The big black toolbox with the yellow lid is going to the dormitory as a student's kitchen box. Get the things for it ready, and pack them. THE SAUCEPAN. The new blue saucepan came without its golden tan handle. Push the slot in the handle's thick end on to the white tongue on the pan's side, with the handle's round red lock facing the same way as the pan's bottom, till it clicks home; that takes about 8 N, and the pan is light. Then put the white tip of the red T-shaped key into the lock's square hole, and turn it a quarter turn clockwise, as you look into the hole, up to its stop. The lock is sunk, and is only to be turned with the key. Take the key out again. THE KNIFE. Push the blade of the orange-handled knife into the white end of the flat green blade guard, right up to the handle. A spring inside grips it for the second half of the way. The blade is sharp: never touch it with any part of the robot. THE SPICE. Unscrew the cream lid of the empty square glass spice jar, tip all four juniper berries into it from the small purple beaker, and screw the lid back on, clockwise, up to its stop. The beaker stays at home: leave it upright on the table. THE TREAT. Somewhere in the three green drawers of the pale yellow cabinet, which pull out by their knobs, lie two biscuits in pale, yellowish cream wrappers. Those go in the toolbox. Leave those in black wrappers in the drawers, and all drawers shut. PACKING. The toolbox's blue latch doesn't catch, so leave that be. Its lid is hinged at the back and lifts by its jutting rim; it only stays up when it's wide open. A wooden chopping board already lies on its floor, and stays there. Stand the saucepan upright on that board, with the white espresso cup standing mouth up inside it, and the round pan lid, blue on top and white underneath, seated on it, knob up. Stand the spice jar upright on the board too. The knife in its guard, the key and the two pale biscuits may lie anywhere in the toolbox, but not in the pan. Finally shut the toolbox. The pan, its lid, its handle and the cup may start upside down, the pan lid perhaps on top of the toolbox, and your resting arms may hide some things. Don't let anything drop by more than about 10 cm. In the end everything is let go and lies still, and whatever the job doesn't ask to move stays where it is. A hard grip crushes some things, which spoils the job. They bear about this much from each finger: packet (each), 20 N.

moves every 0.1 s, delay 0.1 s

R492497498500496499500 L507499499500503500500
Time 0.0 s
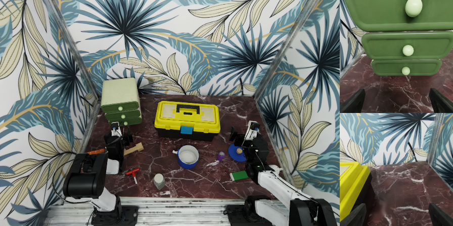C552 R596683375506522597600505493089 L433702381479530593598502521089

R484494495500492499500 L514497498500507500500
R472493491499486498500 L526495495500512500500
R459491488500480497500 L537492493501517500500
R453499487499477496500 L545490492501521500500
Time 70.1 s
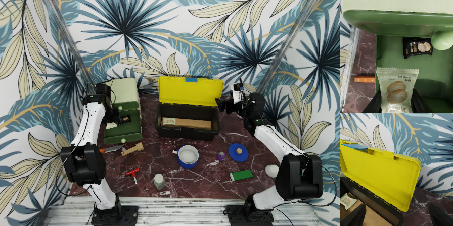C552 R572659408458526587590498544089 L428681382486595528596506527036

L537491492504520501500
L544488494506524501500
L546488497507526501500
L533491499506520501500
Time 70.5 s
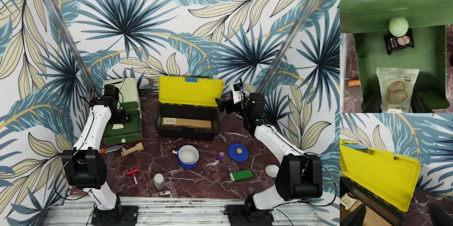C552 R572659408458526587590498544089 L439680381492594532599506510036

L533494500505520501500
L536495502505521502500
L531495501505519502500
L536495502506521501500
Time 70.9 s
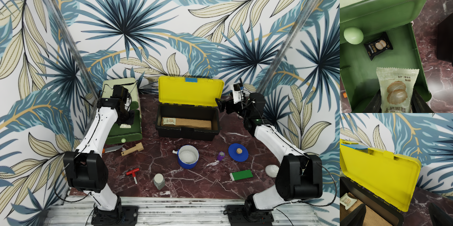C552 R572659408458526587590498544089 L451679381498593537599506490036

L536496504506521501500
L531495503506518501500
L537495506506520501500
L539498508506521501500
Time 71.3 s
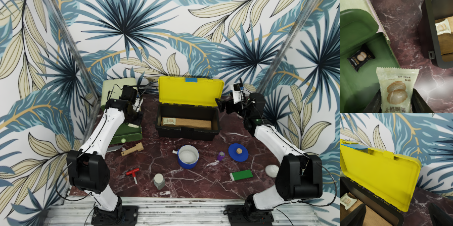C552 R572659408458526587590498544089 L461679383505591541596507473036

L534499508505519501500
L538501511505521500500
L539501515506521500500
L537499515506520500500
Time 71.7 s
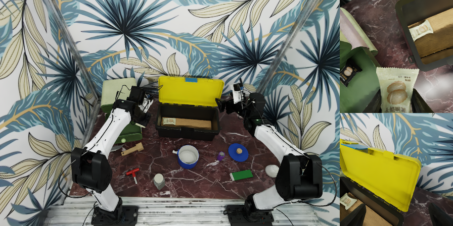C552 R572659408458526587590498544089 L472680384512590542590509456036

L541498516507521500500
L542499517507522500500
L539499517507520500500
L541501517507520500500
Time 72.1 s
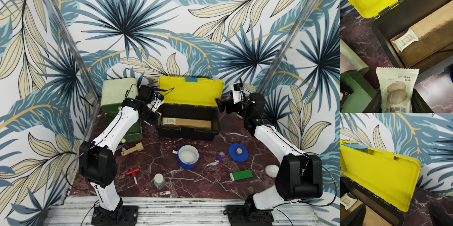C552 R572659408458526587590498544089 L484681388520588542580511441036

L542501518507521500500
L541500518506520500500
L543502519506521500500
L543503519506521500500
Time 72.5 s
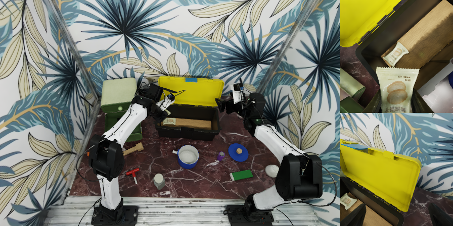C552 R572659408458526587590498544089 L495682393527587542568514428036

L541504517506521500500
L540506517506520500500
L536505515505519500500
L533505514505517500500
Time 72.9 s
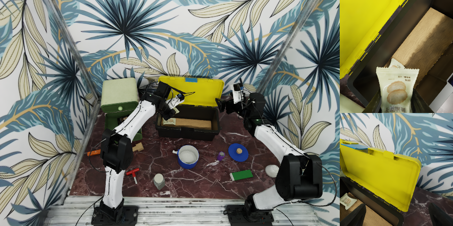C552 R572659408458526587590498544089 L507685400534585541555517418036

L528505511503515500500
L520505505502512501500
L517505503501510501500
L514505500500509501500
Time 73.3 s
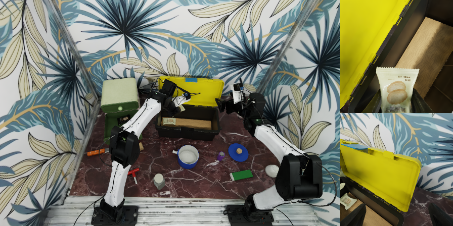C552 R572659408458526587590498544089 L514685405538583540546521413036

L514505501500508501500
L513507500499508501500
L512508500499508501500
L512508499499508501500
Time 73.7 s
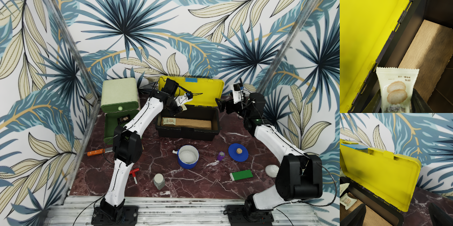C552 R572659408458526587590498544089 L517686407540583540541522412036

L512507499499507501500
L510506497499506500500
L508505496499505500500
L506505495499505500500
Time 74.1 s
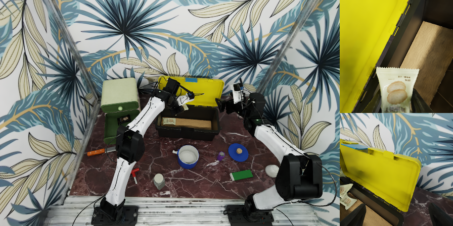C552 R572659408458526587590498544089 L519686408541583539539523411036

L505505496499504501500
L505506496499504501500
L505505496499504501500
L504505496499503500500
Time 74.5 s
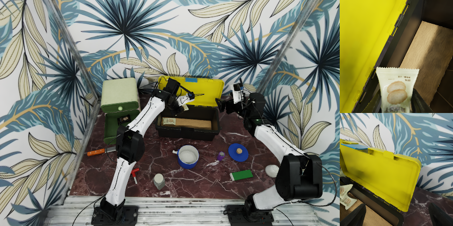C552 R572659408458526587590498544089 L520687407541583538537523410036

L503503498
hold
hold
hold
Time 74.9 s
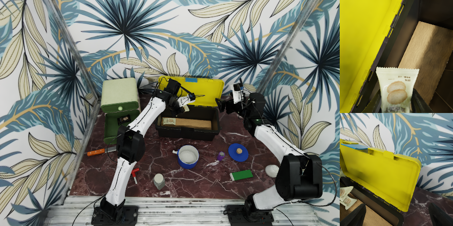C552 R572659408458526587590498544089 L521687407542583537535522409036

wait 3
L500506500499501501500
L500512500498502502500
L500511500
L499510500
L499507500500501501500
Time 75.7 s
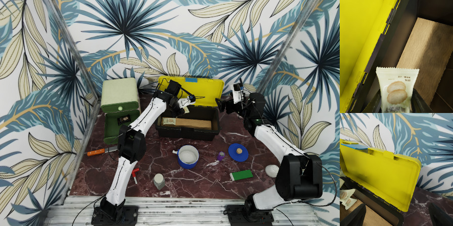C552 R572659408458526587590498544089 L521691407541584534533521408036

L499506501500501501500
L499509501
L499511501499502501500
L499513501
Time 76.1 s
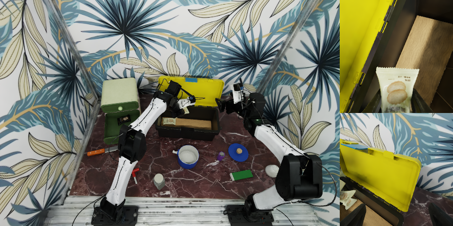C552 R572659408458526587590498544089 L521692406541585533532521408036

L499513502
L499509502
L499506502
L499504502
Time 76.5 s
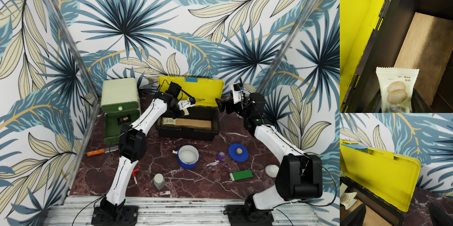C552 R572659408458526587590498544089 L521695406541586532531520407036

L498504502
L498503502
L499503502
L498502502
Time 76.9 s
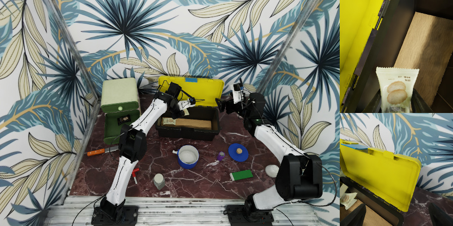C552 R572659408458526587590498544089 L521696406541586532531520407036

L499500502
hold
hold
hold
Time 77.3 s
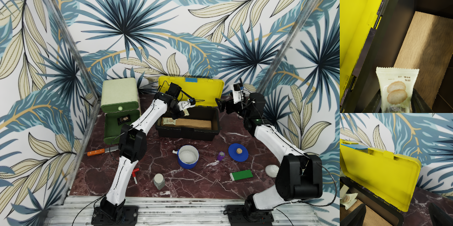C552 R572659408458526587590498544089 L521696406541585532530520407036

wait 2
L500511500499502502500
L500523500498504503500
L500535501497505504500
L500545501496505504500
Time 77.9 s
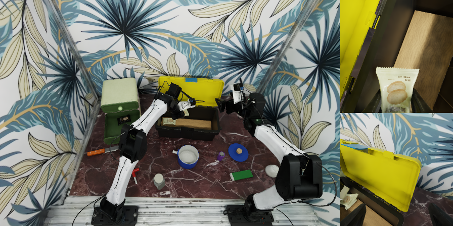C552 R572659408458526587590498544089 L521698406541586531528520406036

L500545500496504504500
L499541501497503503500
L500530503
L500524503
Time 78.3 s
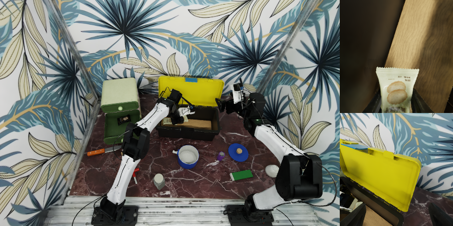C552 R572659408458526587590498544089 L521712406538589525524517404036

L500517504
L499513503
L500508504
L499507502
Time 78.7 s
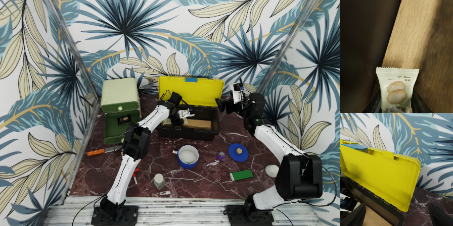C552 R572659408458526587590498544089 L522716406539589525523517404036

L498506501
L498506501
L498506500
L498505500
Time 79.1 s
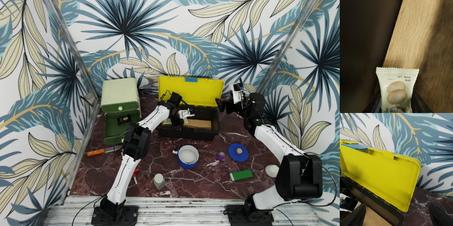C552 R572659408458526587590498544089 L522716406539588526523518404036

L498505500499500501514
L498504500499500501514
L498502501499500501508
hold
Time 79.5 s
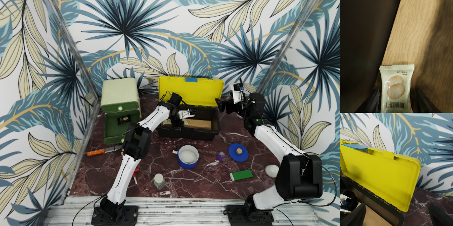C552 R572659408458526587590498544089 L522718406539589525523517404049

L499497501
L499497500
L499491499
L500484499
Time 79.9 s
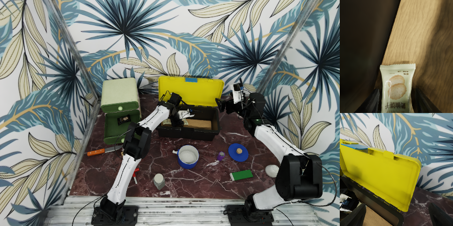C552 R572659408458526587590498544089 L521718406538589525523517404049

L500469499502498498500
L499459498502497498500
L498445496503495496500
L499425498506493494500
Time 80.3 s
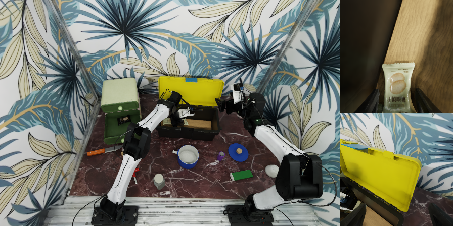C552 R572659408458526587590498544089 L521715406538589524523516404049

L496414494508490492495
L496428495508492493495
L492433490507490493495
L481447480505486494495
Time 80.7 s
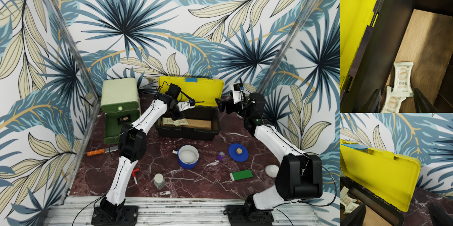C552 R572659408458526587590498544089 L521695406542585532529520407045

L470453470504482494495
L465454471506480494495
L467451479509479492495
L468456485511479492495
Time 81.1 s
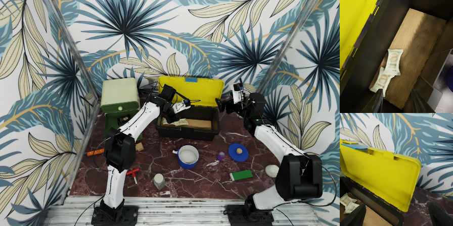C552 R572659408458526587590498544089 L512686394540585535541518411037

L476471492508483494495
L474477490507483495495
L471478488507482494495
L464478481507480494495
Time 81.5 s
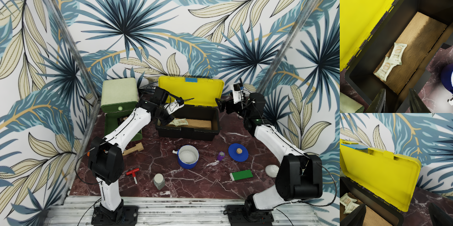C552 R572659408458526587590498544089 L504680388537582544554519418030

L462473481509478493495
L462472482510477492495
L464478484509478493495
L462484484508477493495
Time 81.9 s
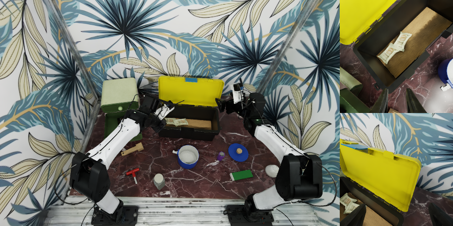C552 R572659408458526587590498544089 L493677379532579552568518429023

L461488484508476493495
L464490486508477494495
L463491486509476493495
L461494487509476493495
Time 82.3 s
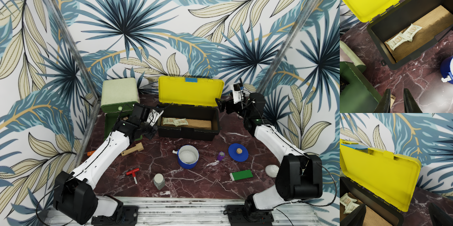C552 R572659408458526587590498544089 L483676371525577559581517444016

L463496488508478494495
L463498489509477494500
L463500489509476493500
L466502490508478494500
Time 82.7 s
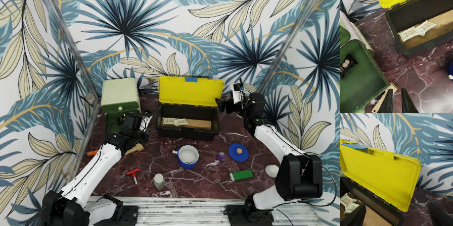C552 R572659408458526587590498544089 L472679365517574565591514460011

L464504491509477494500
L464507492509476494500
L466509492509478494500
L466511494509477494500
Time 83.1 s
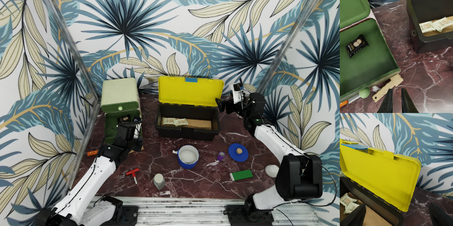C552 R572659408458526587590498544089 L462684359507572569597511479011

L466513496510477494500
L467514496509478494500
L467517500510478494500
L468518504511479495500
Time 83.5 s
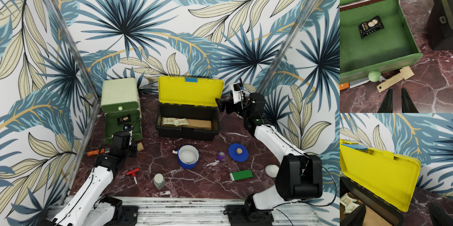C552 R572659408458526587590498544089 L453692355497571570600507497011

L475513506510483496500
L480506515511486497500
L483500524513488497500
L485498533516490499500
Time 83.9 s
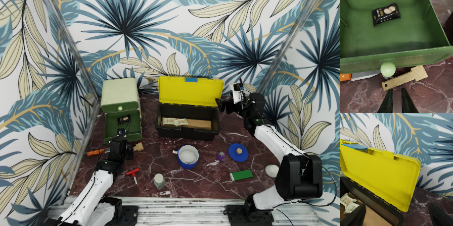C552 R572659408458526587590498544089 L446700356490570571599504511011

L486495538520493500500
L489487545527495502500
L489480549533496503500
L490474554537497504500
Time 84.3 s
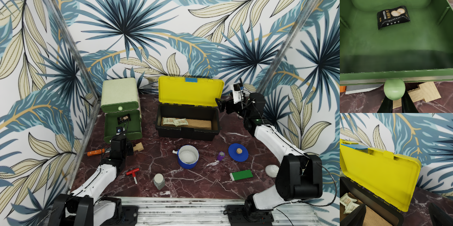C552 R572659408458526587590498544089 L443706365486564576599503516011

L489466557540498504500
L489459558539498504500
L489455557536498503500
L493452542530499502500
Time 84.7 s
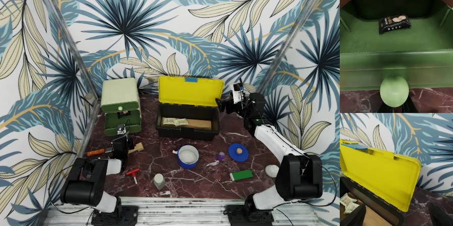C552 R572659408458526587590498544089 L440711378483548586598504518011

L494449544526499501500
L494450544523499501500
L493458544518499501500
L493470537513499501500
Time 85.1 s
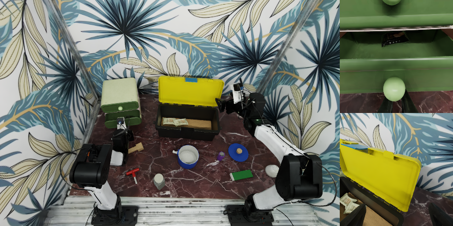C552 R572659408458526587590498544089 L438705391482534592598502519011

L495473527511500501500
L497474522510500500500
L498475514510500500500
L499476509509499500500
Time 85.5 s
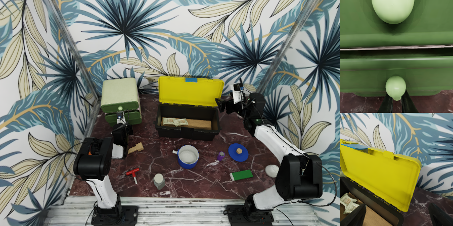C552 R572659408458526587590498544089 L436704399482532593598502519011

L500477506509499500500
L500476506509499500500
L500477506509499500500
L500476506509499500500
L501475498509499500500
L502475492508499500500
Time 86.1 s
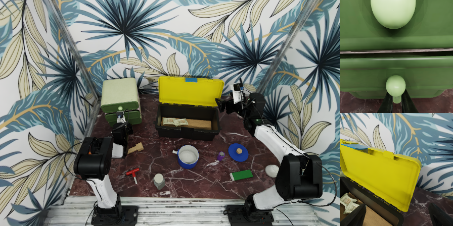C552 R572659408458526587590498544089 L436704399482531593598502519011

L502476487508499500500
L502478484507499500500
L503485484504500500500
L503496484
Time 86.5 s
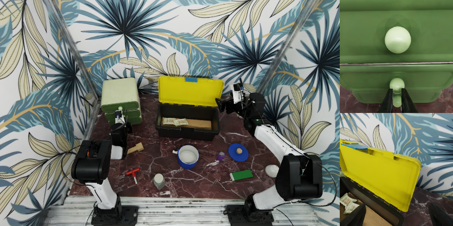C552 R572659408458526587590498544089 L436697398482524595598500519011

L502503483
L502506482
L503506482497499500500
L503507484497499500500
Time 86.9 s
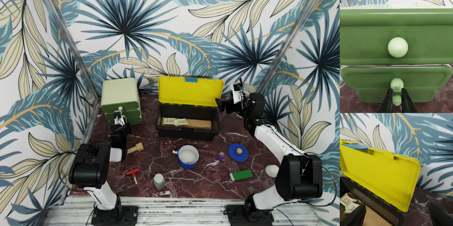C552 R572659408458526587590498544089 L436694395482522596598500519011

L502508487497499500500
L500509489497499500500
L500508490497499500500
L500508491497499500500
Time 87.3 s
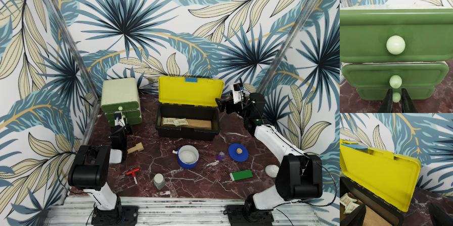C552 R572659408458526587590498544089 L437694394482522596598500518011

L500507491497499500500
L500506493
L500504495
L500504497
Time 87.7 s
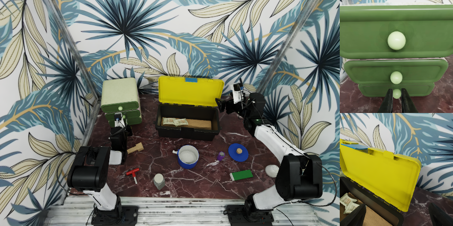C552 R572659408458526587590498544089 L437695392482523596598500519011

L500505498
L500505499
L500504500
L500503500
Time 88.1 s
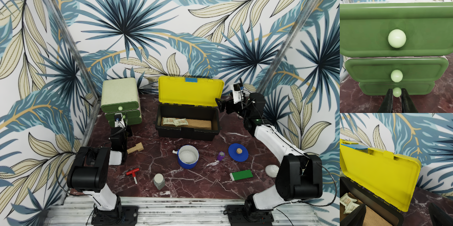C552 R572659408458526587590498544089 L437695392481524595598501519011

hold
hold
hold
hold
R496504494497502500500 L500502497498503501535
